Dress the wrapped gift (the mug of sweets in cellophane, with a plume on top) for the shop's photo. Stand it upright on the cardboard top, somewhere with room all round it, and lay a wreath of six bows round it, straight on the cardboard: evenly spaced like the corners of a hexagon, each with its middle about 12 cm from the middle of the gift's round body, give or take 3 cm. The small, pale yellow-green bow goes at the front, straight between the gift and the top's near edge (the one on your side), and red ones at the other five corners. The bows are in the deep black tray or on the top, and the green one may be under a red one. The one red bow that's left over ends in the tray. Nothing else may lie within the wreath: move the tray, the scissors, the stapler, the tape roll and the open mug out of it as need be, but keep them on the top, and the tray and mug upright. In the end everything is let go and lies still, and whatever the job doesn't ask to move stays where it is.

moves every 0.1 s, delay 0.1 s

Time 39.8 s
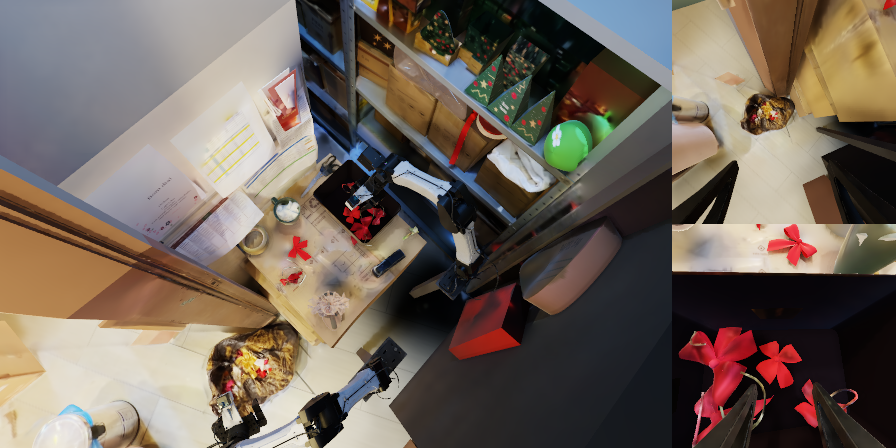C574 R515821357454582467435494575057 L425809193481587546592500540094

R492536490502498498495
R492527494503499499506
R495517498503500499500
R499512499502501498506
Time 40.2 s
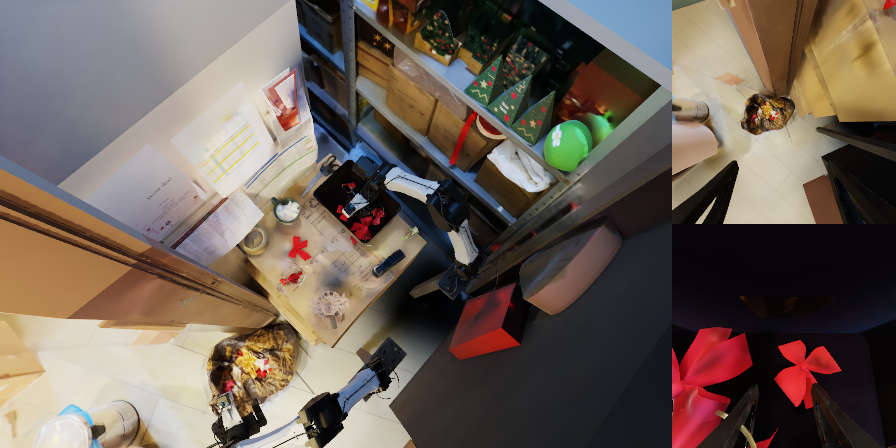C574 R513831354455582465432494573054 L425809193481587546592500540094

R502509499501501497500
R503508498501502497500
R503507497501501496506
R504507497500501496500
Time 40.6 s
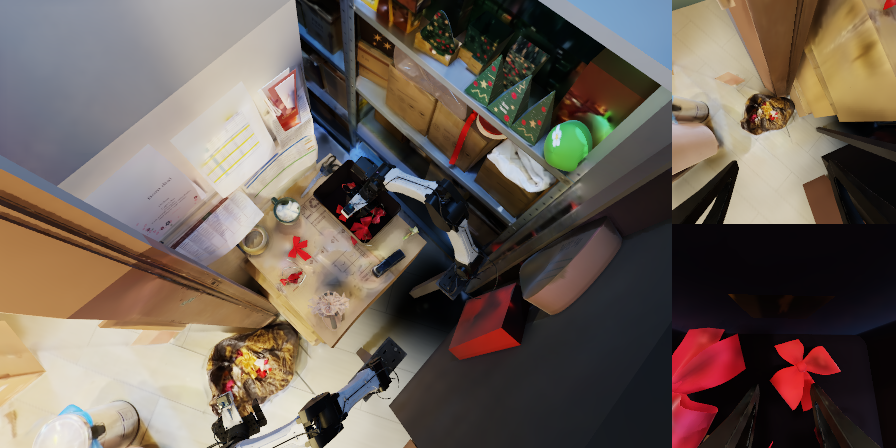C574 R512832354454582466432493573052 L425809193481587546592500540094

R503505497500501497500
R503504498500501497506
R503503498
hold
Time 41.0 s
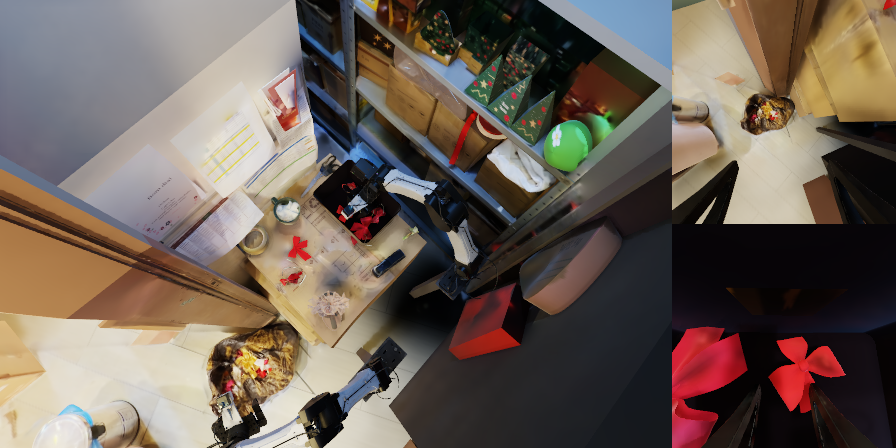C574 R512833354456583467433494574049 L425809193481587546592500540094

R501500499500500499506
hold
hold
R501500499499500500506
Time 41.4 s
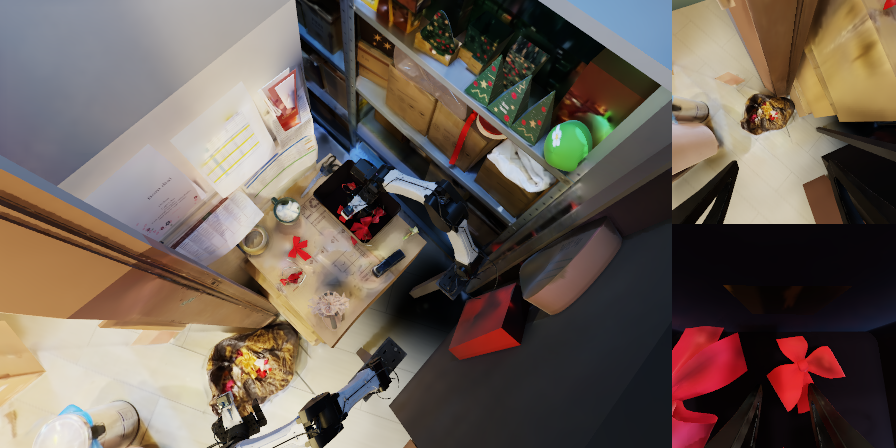C574 R513834354457584467433494574047 L425809193481587546592500540094

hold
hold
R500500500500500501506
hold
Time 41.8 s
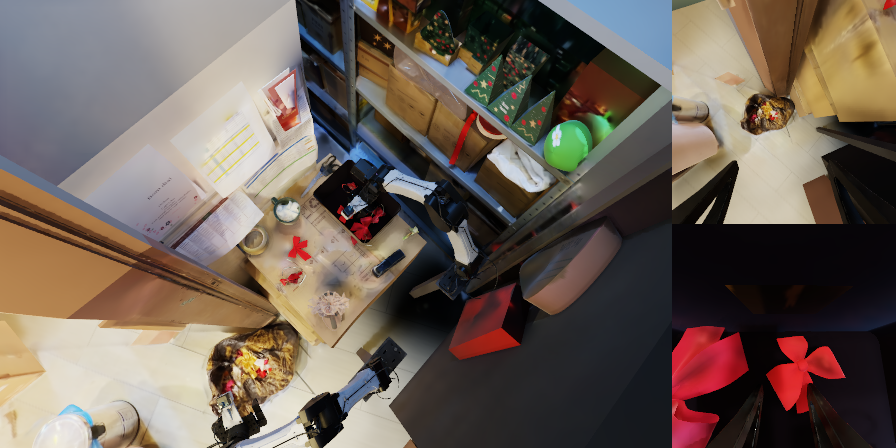C574 R513834353457584467433495574044 L425809193481587546592500540094

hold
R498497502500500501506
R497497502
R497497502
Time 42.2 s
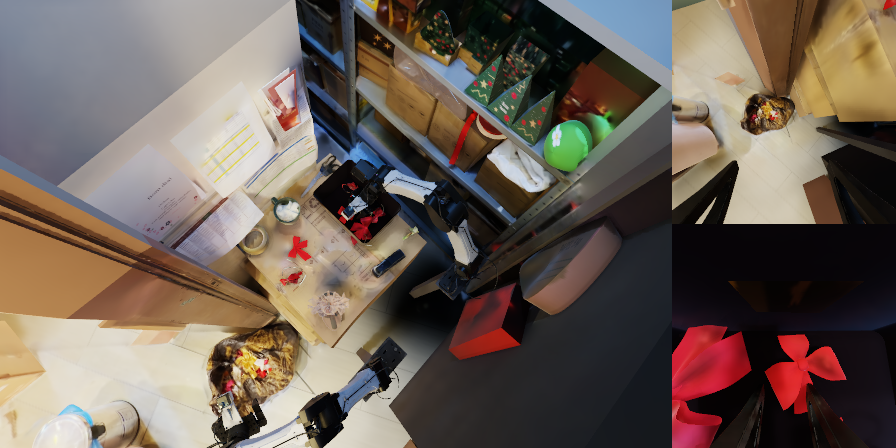C574 R513834353458584466433496574042 L425809193481587546592500540094

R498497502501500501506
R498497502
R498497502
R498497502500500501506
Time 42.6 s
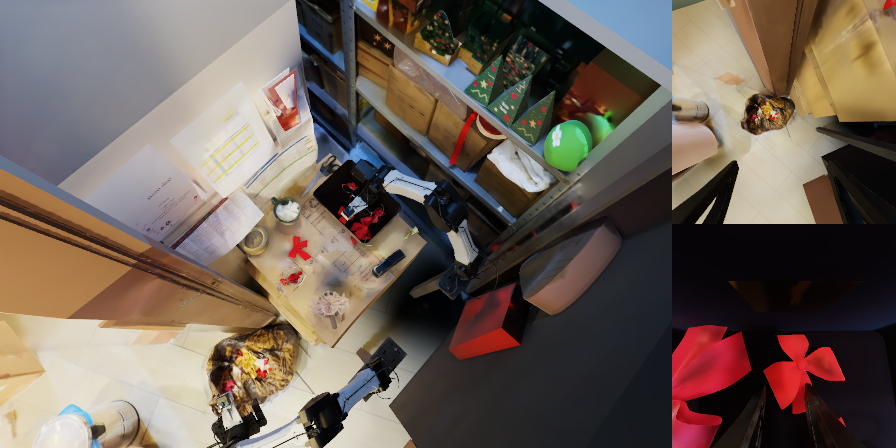C574 R513834353458584466433496574039 L425809193481587546592500540094

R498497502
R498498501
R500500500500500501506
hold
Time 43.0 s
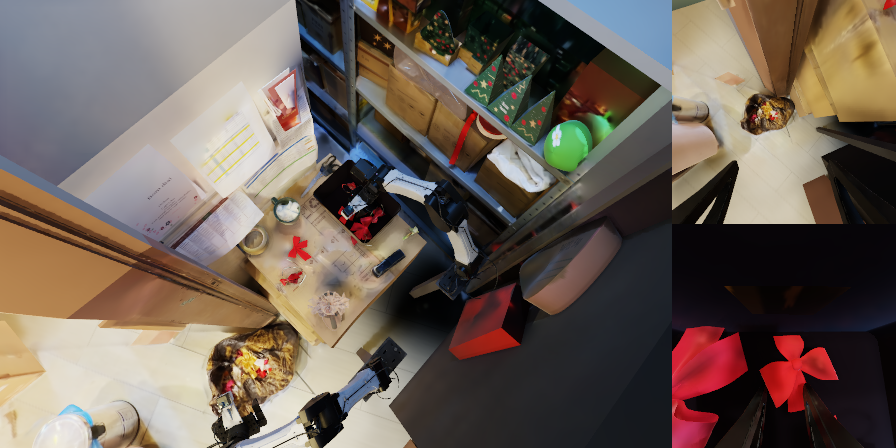C574 R513834354457584467433495574037 L425809193481587546592500540094

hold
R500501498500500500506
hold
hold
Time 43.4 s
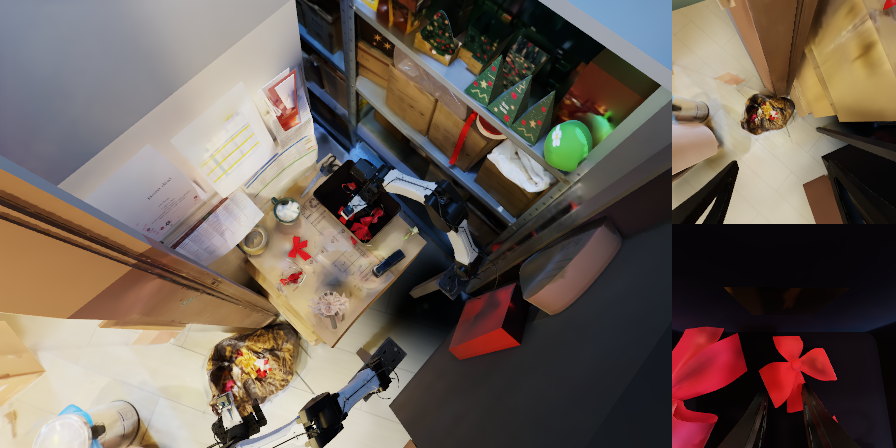C574 R512833354457584467433494574034 L425809193481587546592500540094

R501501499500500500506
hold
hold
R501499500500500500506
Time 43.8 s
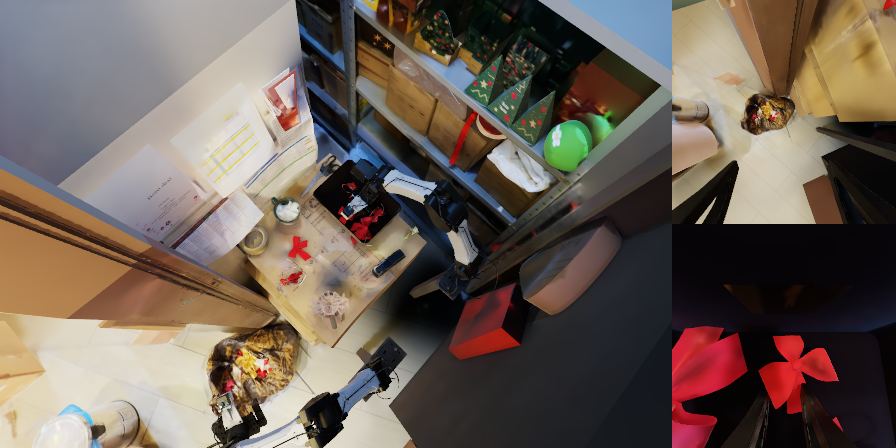C574 R513834353457584467433494574032 L425809193481587546592500540094

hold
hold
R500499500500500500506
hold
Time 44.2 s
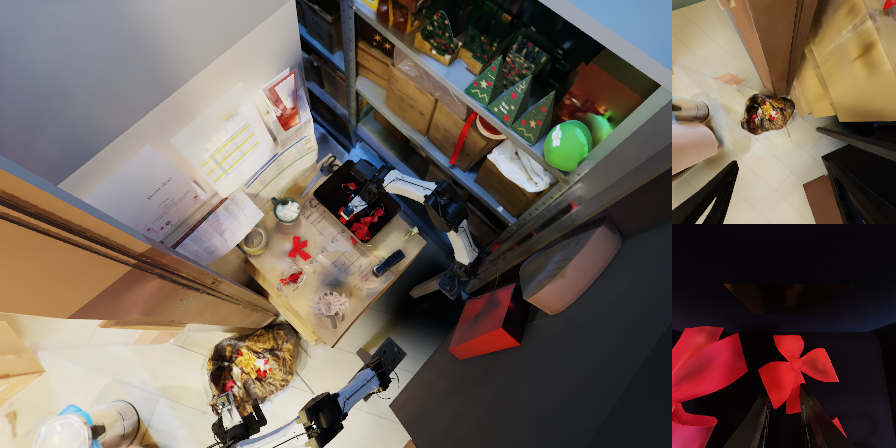C574 R513834353457584467433494574030 L425809193481587546592500540094

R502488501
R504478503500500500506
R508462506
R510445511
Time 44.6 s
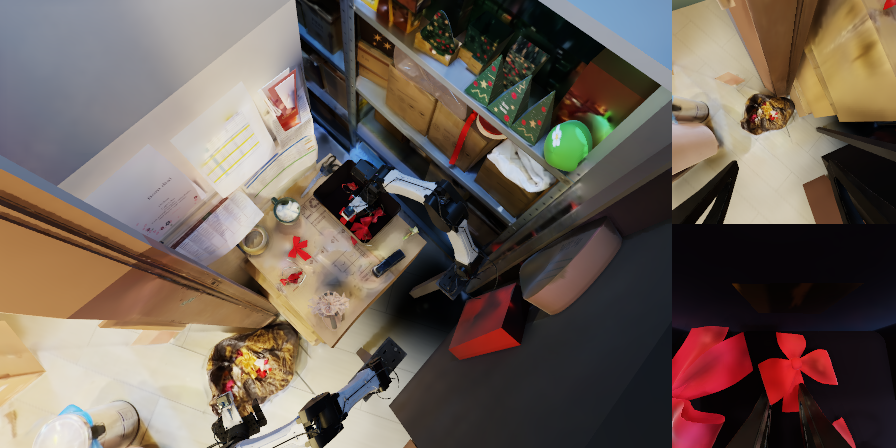C574 R514833353458584465433497574027 L425809193481587546592500540094

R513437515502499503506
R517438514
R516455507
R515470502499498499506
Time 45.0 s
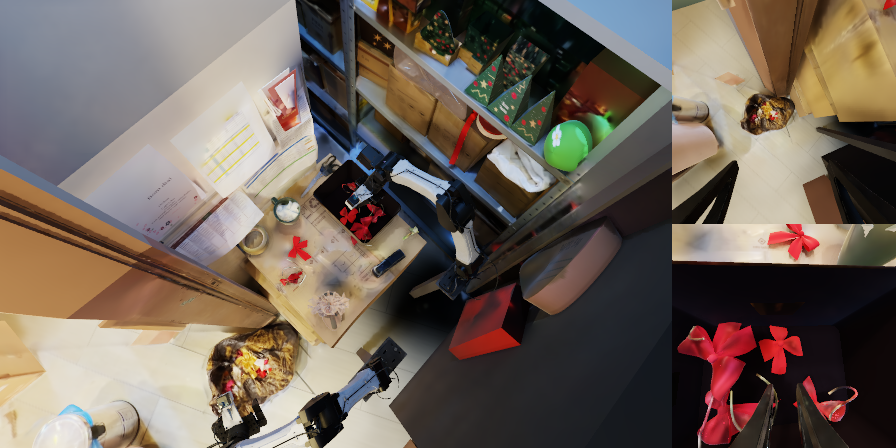C574 R516817358455584468434493575025 L425809193481587546592500540094

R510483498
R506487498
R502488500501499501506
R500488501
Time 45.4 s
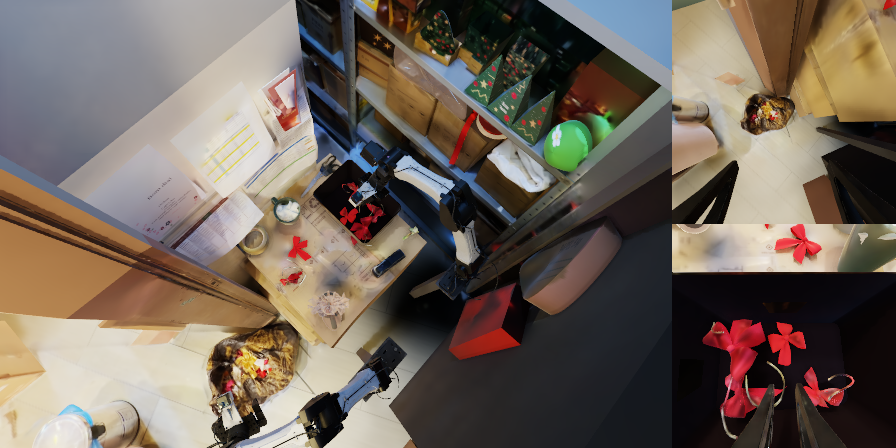C574 R519814358458584466433497574022 L425809193481587546592500540094

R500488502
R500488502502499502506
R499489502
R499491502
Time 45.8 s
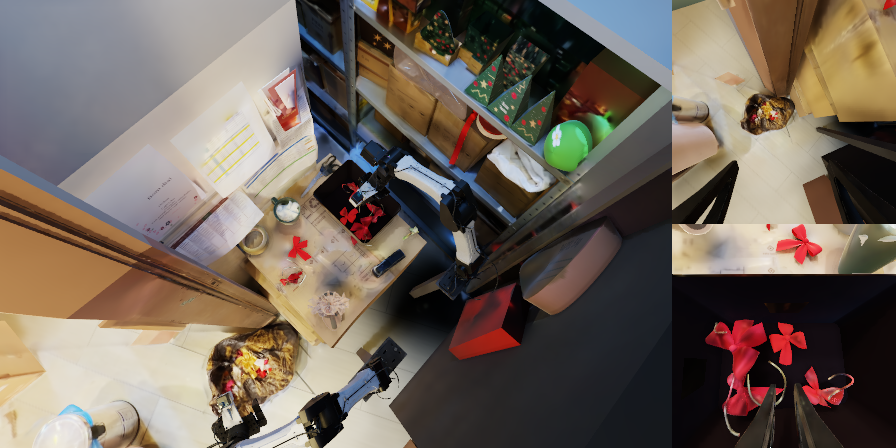C574 R520813358458584466433496574020 L425809193481587546592500540094

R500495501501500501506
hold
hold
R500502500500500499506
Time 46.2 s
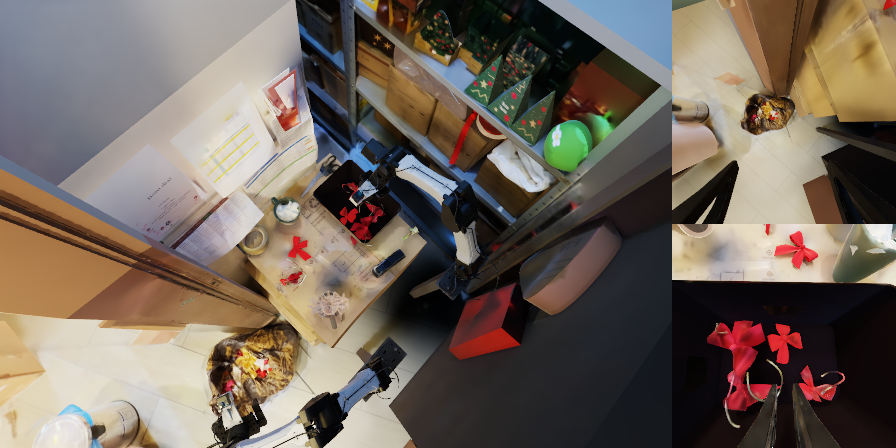C574 R519811358456584467433494574017 L425809193481587546592500540094

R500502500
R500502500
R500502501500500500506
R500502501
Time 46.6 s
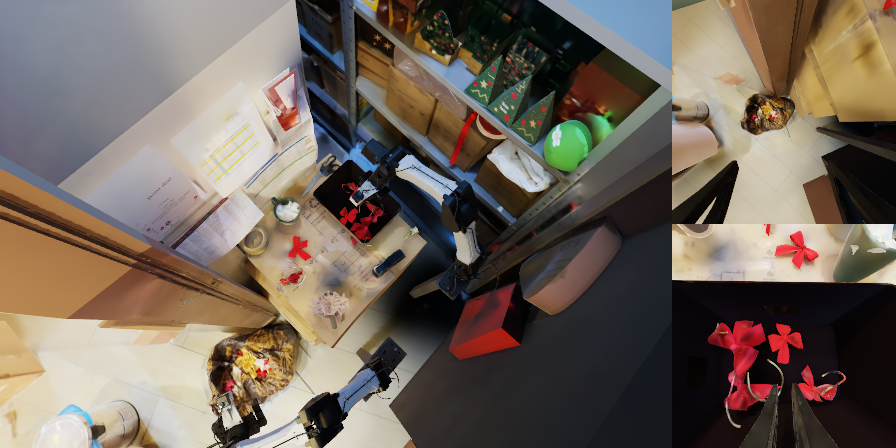C574 R519811358457584467433495574015 L425809193481587546592500540094

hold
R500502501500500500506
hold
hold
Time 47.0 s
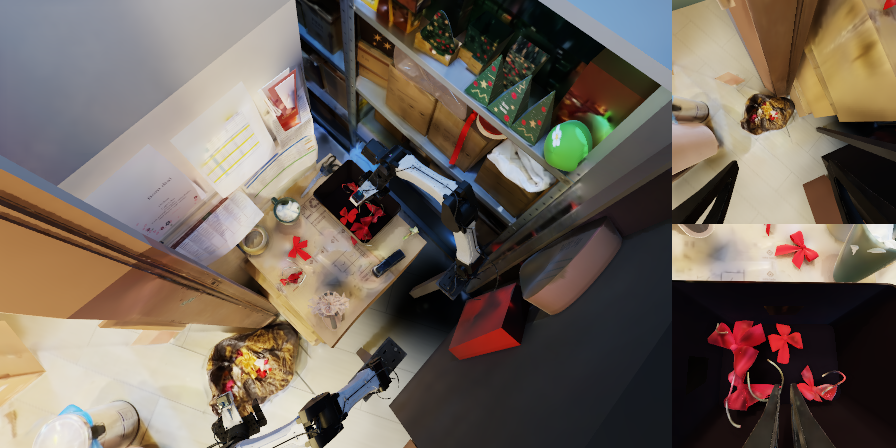C574 R519811358457584467433495574012 L425809193481587546592500540094

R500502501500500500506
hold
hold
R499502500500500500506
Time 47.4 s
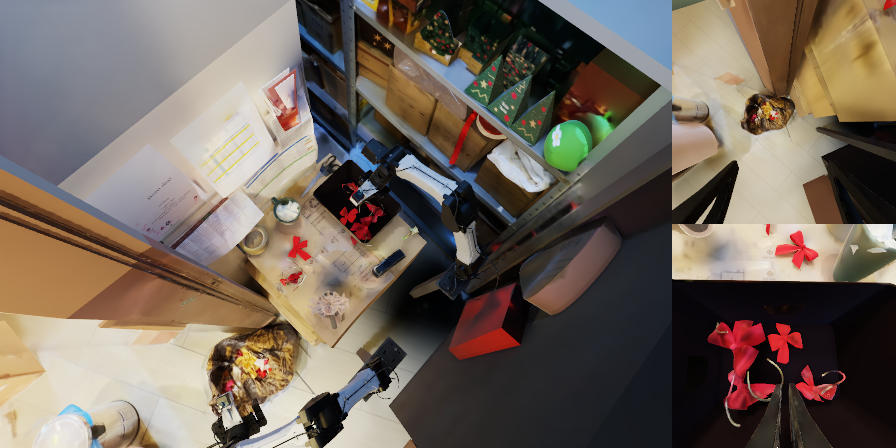C574 R520811358457584467433494574010 L425809193481587546592500540094

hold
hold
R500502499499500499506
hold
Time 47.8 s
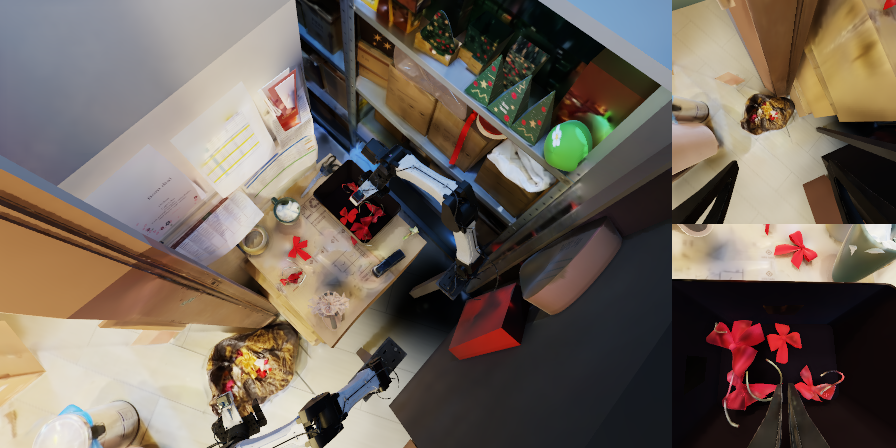C574 R519811359456584467433494574008 L425809193481587546592500540094

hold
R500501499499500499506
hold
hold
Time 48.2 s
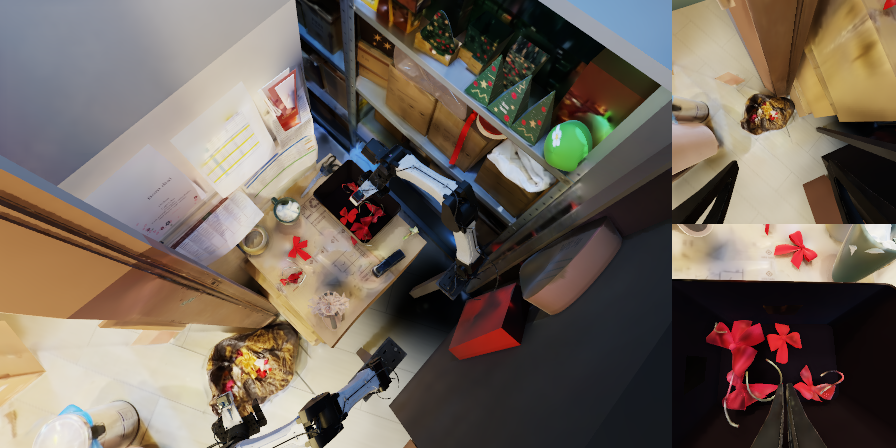C574 R519811359456584467433494574005 L425809193481587546592500540094

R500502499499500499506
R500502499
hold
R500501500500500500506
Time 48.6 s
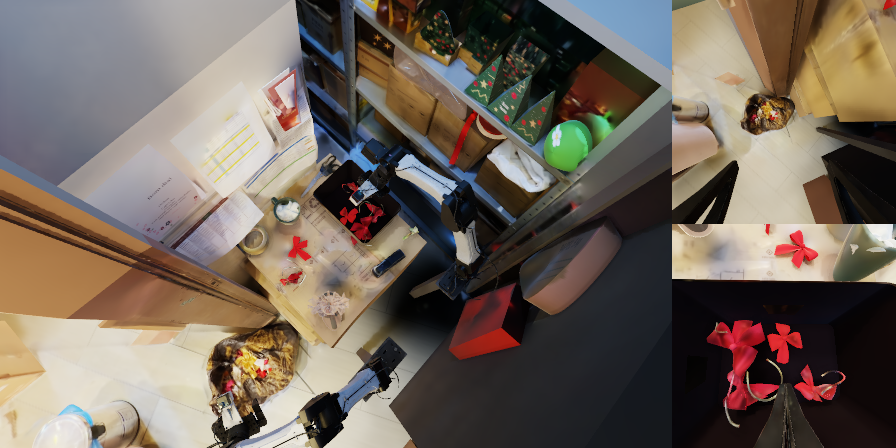C574 R519811359457584466433495574003 L425809193481587546592500540094

hold
hold
R500500500500500500506
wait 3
R500500500499504498540
R500500499497508495540
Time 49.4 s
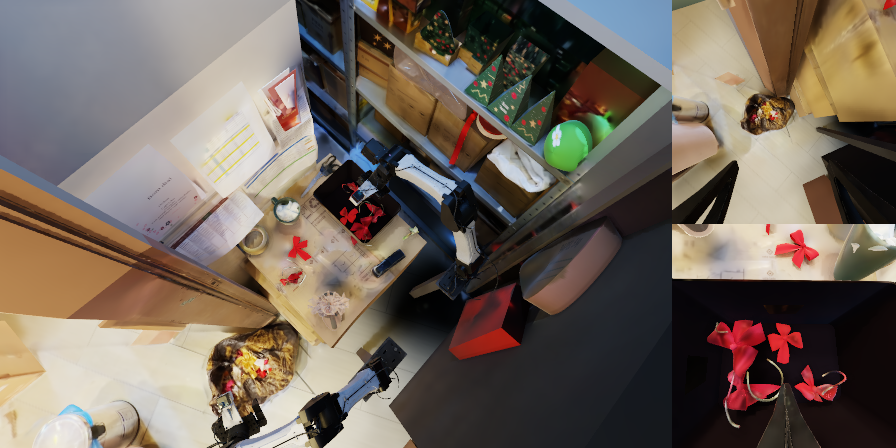C574 R519811359457584466433495574008 L425809193481587546592500540094

R501500497493519488540
R502500495489529482523
R503500492487539476514
R504501490485545472500
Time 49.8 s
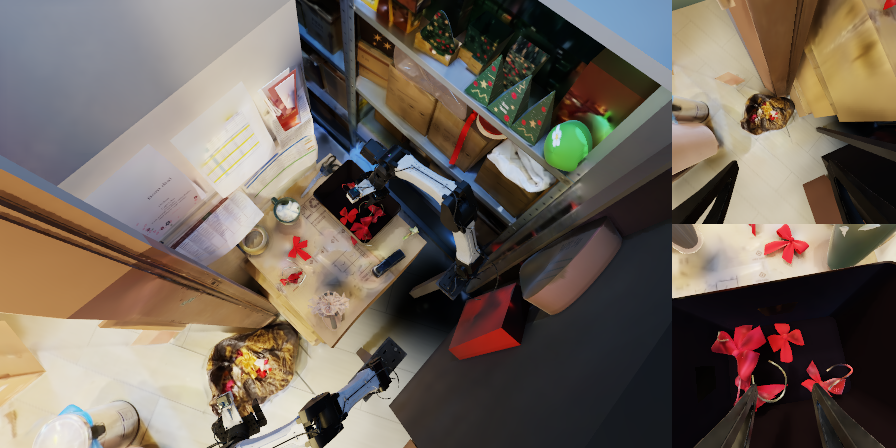C574 R519811358459585467447507584057 L425809193481587546592500540094

R506501489486550470500
R507501490487553469500
R508502490488556469500
R508502491490557469500
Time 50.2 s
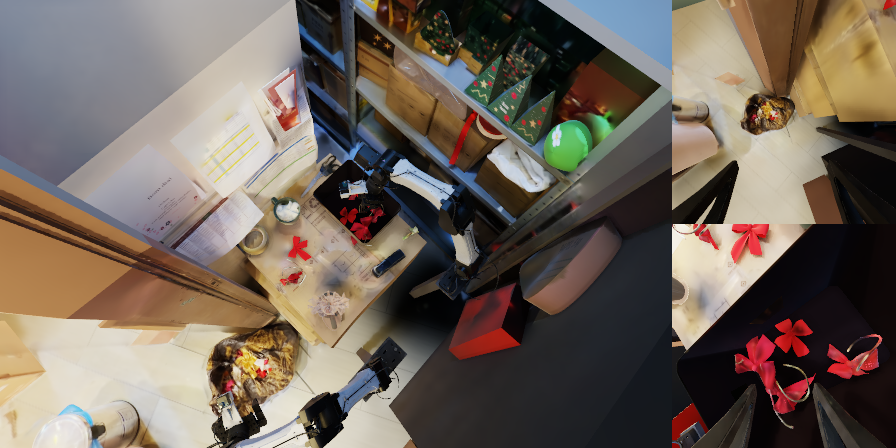C574 R520811354469590470493529596058 L425809193481587546592500540094

R508502491492558470500
R508503491494558470500
R509503491496559471500
R509503492498559472500
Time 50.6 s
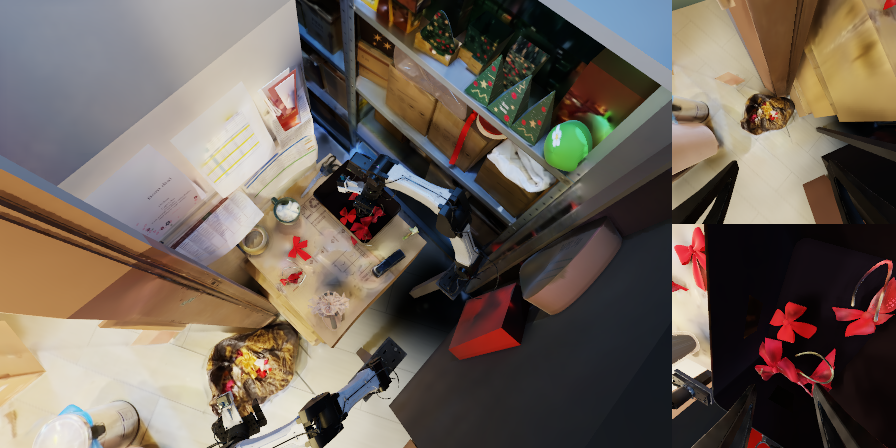C574 R520810349481595475550532581058 L425809193481587546592500540094

R509502492500560473500
R509502493502560473500
R509501493504561474500
R510502493506561474500
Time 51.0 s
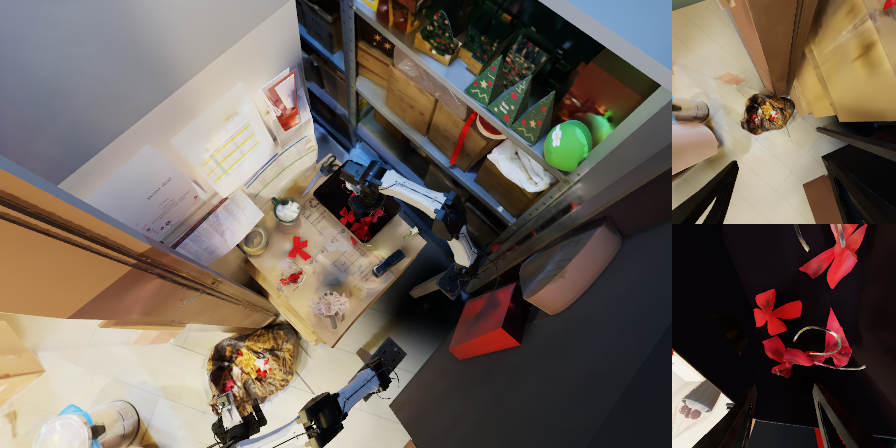C574 R521810345492597479590516540058 L425809193481587546592500540094

R511501494508560475500
R511501494509560476500
R511501496510554478500
R511501498511548480500
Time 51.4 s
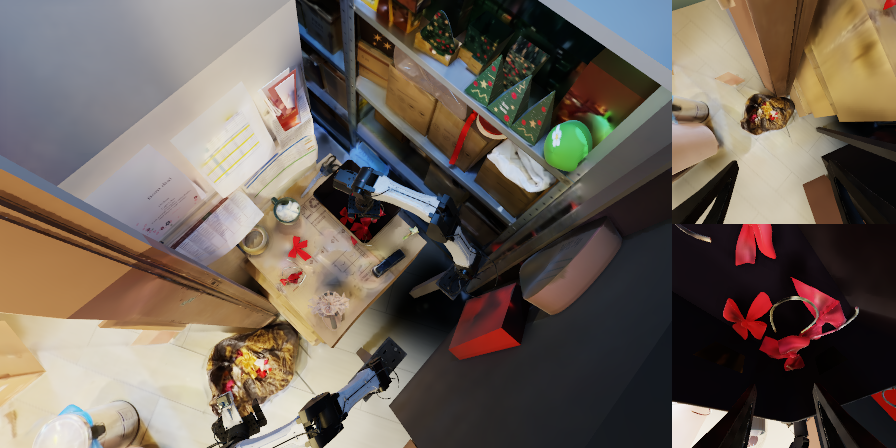C574 R521810342503599483599494486058 L425809193481587546592500540094

R511500501510537484500
R511500502509527487500
R510500503507517490500
R509500504506509492500
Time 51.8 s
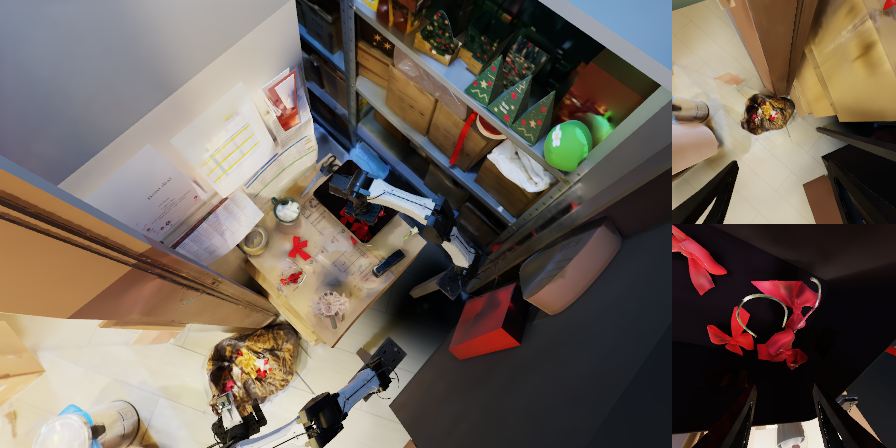C574 R522810341510599486586485452058 L425809193481587546592500540094

R508501503505505494500
R509500502504502494500
R509500502504501494500
R509500502504500494500
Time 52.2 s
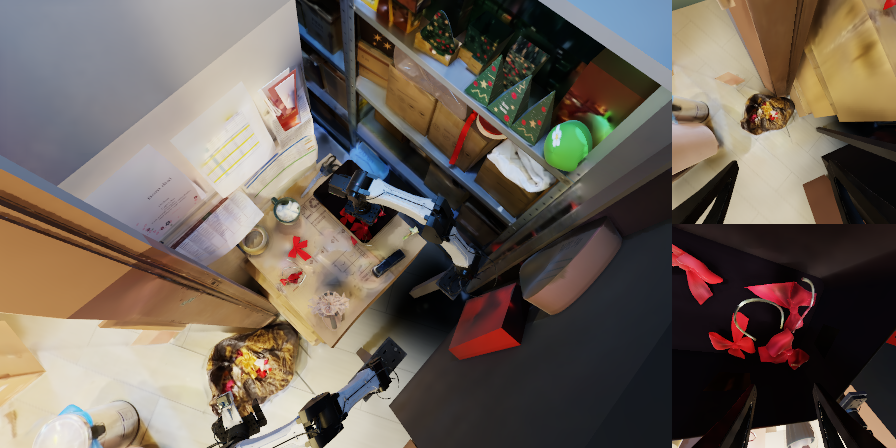C574 R522810341511599487583484447058 L425809193481587546592500540094

R509500501503500495500
R508500500501500496500
R508500499500500496500
R507500498499500497500
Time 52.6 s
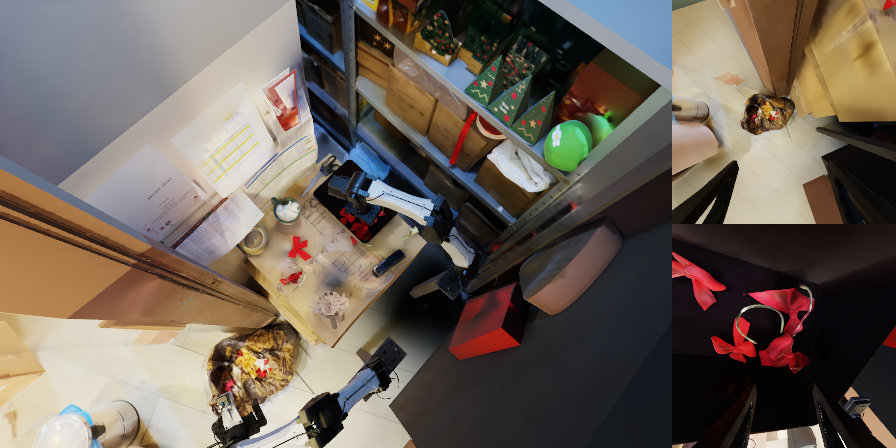C574 R522811342512599491583485446058 L425809193481587546592500540094

R507500498499500497500
R506500497498500497500
R506500497498500497500
R506500497498500497500
R506500497498500497500
R506500497498500497500
R506499497498500497500
R506499497498500497500
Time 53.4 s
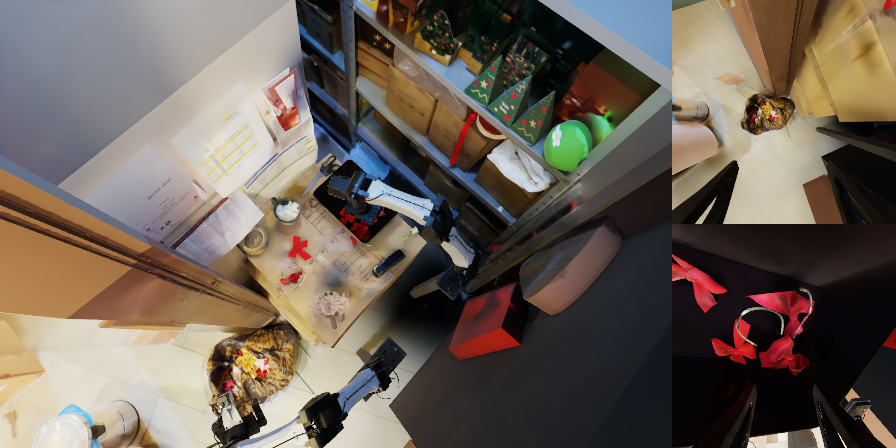C574 R522811342513599491582484446058 L425809193481587546592500540094

R506498497
R506497497
R506496497
R506497496
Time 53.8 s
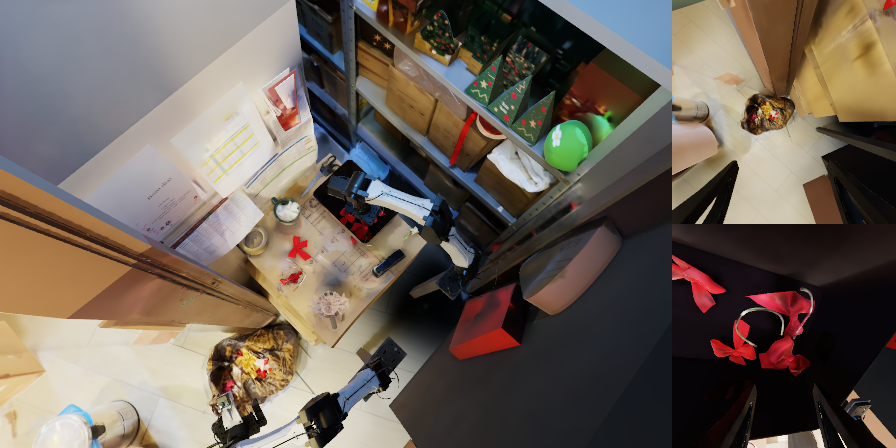C574 R522811342513599491582484446058 L425809193481587546592500540094

R507497496
R508498496498500497500
R508498496498500497500
R508505496499499497500
R508511496500499497500
R507529496502500496500
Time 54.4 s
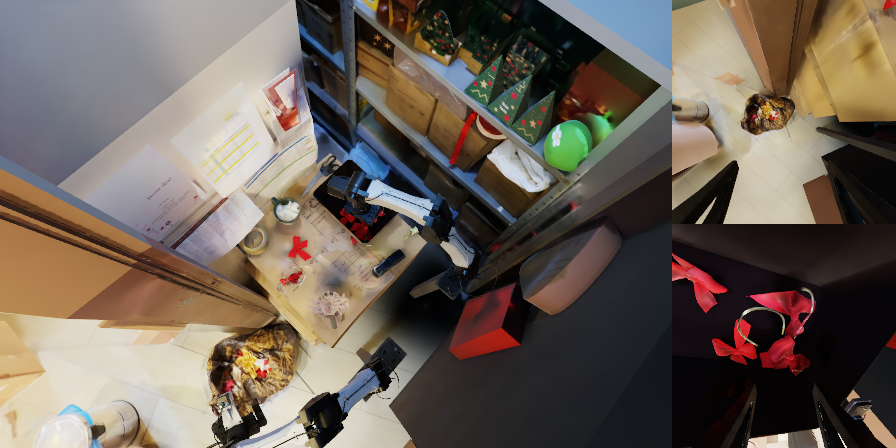C574 R523812342514599491582483446058 L425809193481587546592500540094

R502542499505500499500
R492544504508499504500
R477542512512499511500
R470531515513500514500
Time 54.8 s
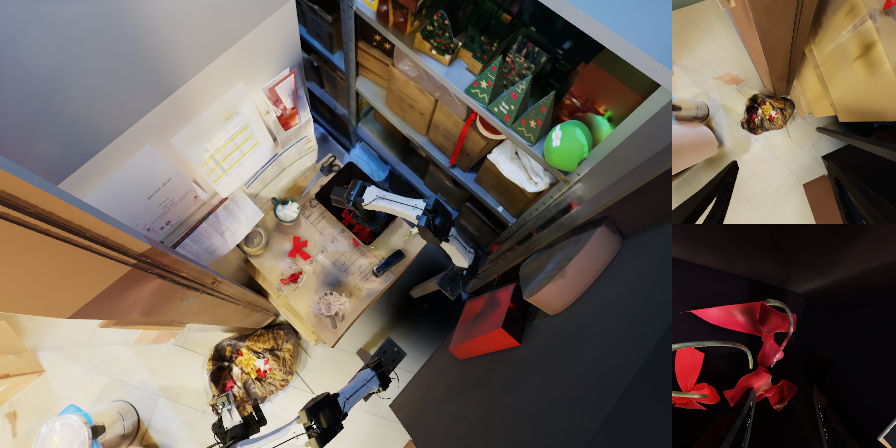C574 R532823338529595486579468448058 L425809193481587546592500540094

R470530515511500513500
R471529515510500512495
R471528514509500512495
R471528514509500512495
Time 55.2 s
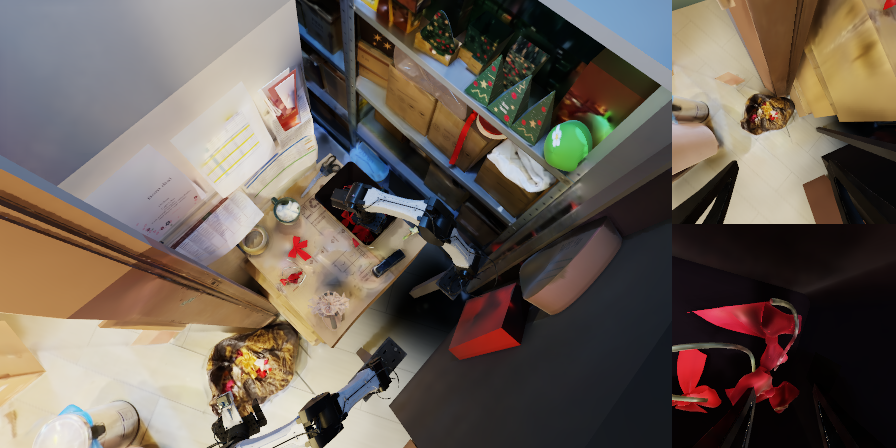C574 R531824338528596489580471447057 L425809193481587546592500540094

R472527514508500512492
R472527514508500512495
R473527513508500511492
R474527513507500511492
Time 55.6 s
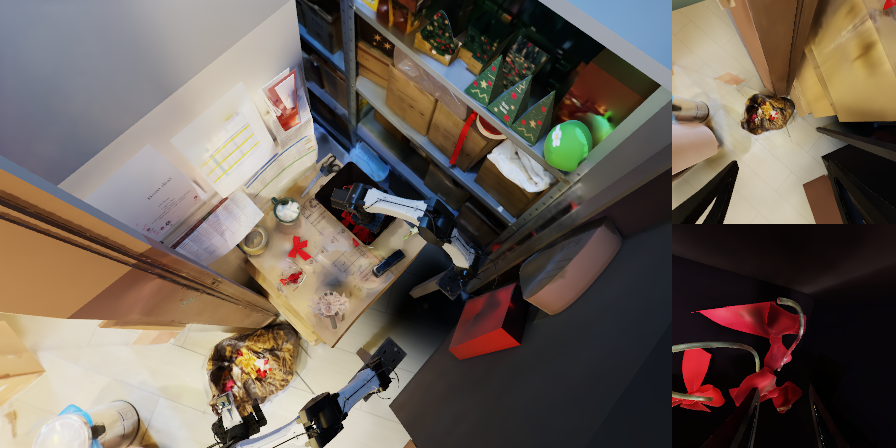C574 R531824338526596490580473447049 L425809193481587546592500540094

R474526512507500510492
R475525512507500510492
R476525511507500509492
R477525511506500509492
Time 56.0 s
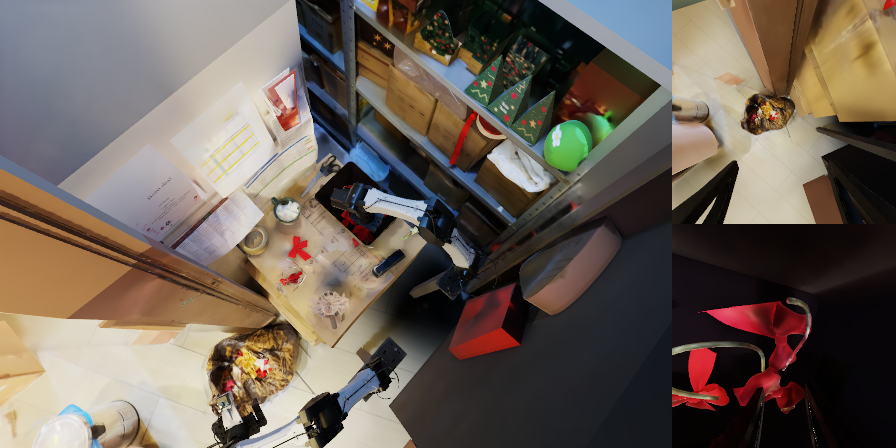C574 R530825339525597492581475446040 L425809193481587546592500540094

R478524510506500508492
R479524509505500508492
R480523509505500508492
R481523508505500507492
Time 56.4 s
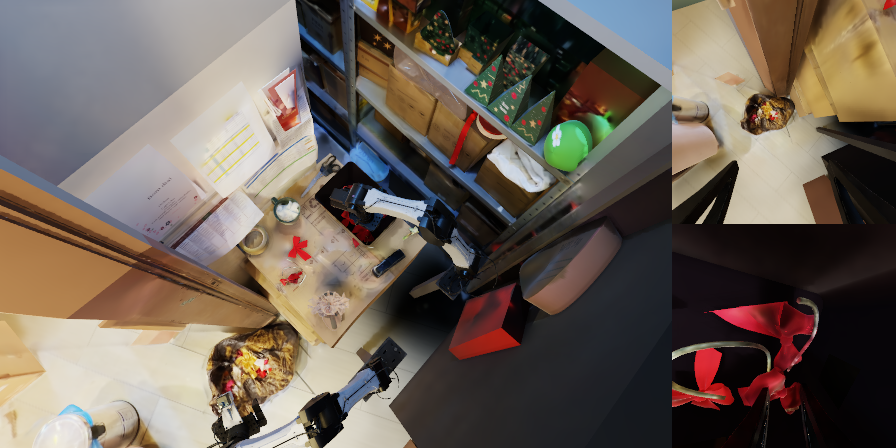C574 R529825340523597493581476446030 L425809193481587546592500540094

R482523508504500507492
R483522507504500507492
R483522507504500506492
R484522506503500506492
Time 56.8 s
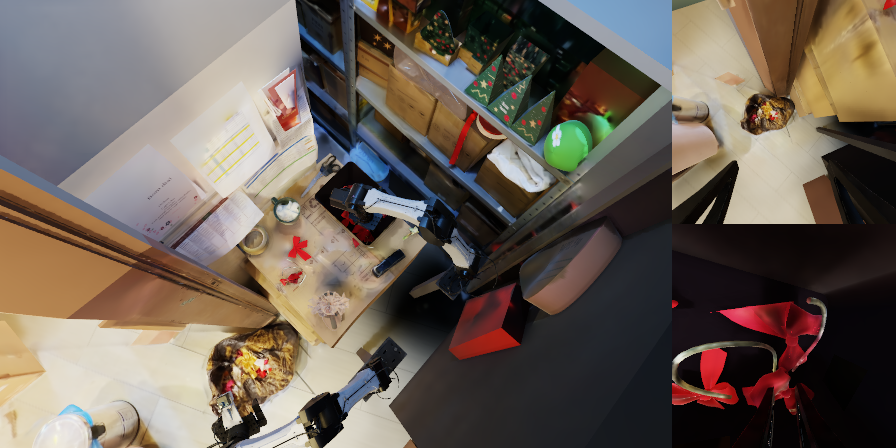C574 R528825340522597494581478446021 L425809193481587546592500540094

R485521505503500505492
R486521505503500505492
R487521504503500505494
R488521504502500504495
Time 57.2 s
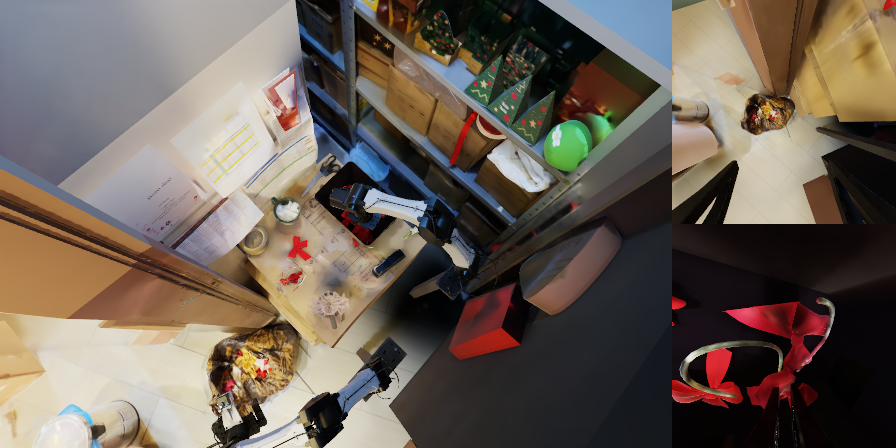C574 R527826341521598495581480446012 L425809193481587546592500540094

R489520503502500504495
R489520503502500503495
R491520502501500503495
R492519501
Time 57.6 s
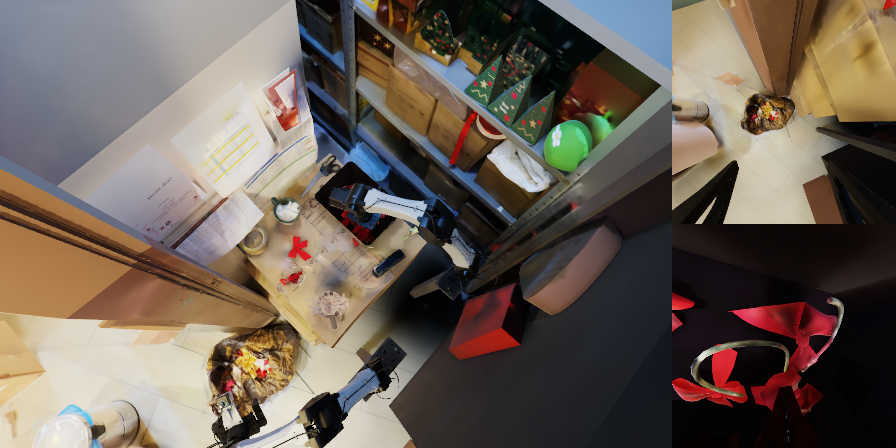C574 R526826341519598496582482445001 L425809193481587546592500540094

R492519501
R492519501
R492519501
R492513501501500502506
R492507501
R492497501
R491488502501500503500
